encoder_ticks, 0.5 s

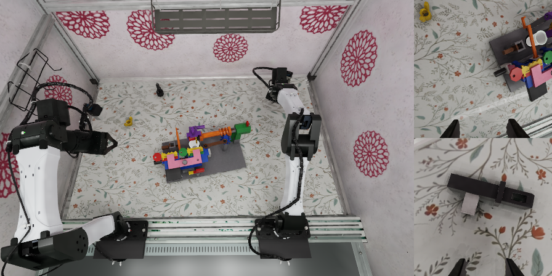R joints -3 144 117 -33 18 22, 594 -383 40, 47 -33 -81, -50 -86 6, 32. L joints 13 74 84 -83 21 19, 254 297 269, 35 -29 -89, -23 -95 22, 44. Camera -42 -35 905, 44 1 -90, -1 -100 -2
2016,3685,3384,1668,2254,2296,32,2191,2892,3003,1109,2288,2269,44

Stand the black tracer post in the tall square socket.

2056,3698,3427,1693,2380,2470,33,2191,2892,3003,1109,2288,2269,44
